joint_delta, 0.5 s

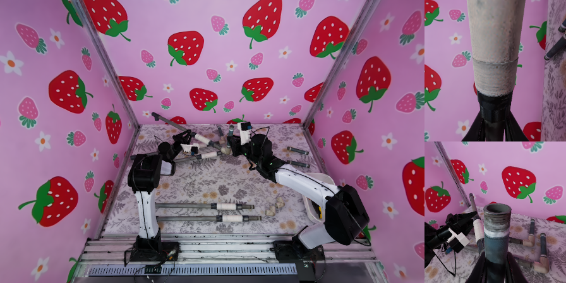R joints 34 86 60 13 -2 13, 404 -32 271, 80 57 -20, 52 -82 -24, 21. L joints -4 125 59 76 31 79, 538 179 166, 81 -57 13, 5 -15 -99, 22. Camera -133 45 894, 64 1 -77, -1 -100 -2

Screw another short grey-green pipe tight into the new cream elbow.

R620561621343870584479 L497498498500492491478
